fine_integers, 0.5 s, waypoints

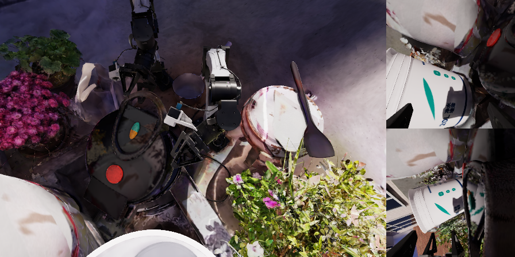R 239 98 385, 73 57 -36, -39 -9 -92, 86. L 255 350 389, 95 -2 -30, -27 -53 -80, 95. Camera 332 528 943, -28 -35 -89, -79 61 0
23878,9800,38488,-16958,10137,-4884,8649,25455,35002,38907,-18913,10617,-14002,9460

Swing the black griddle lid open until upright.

29404,12209,46311,-15384,9229,-3622,8540,25455,35002,38907,-18922,10611,-13990,9460
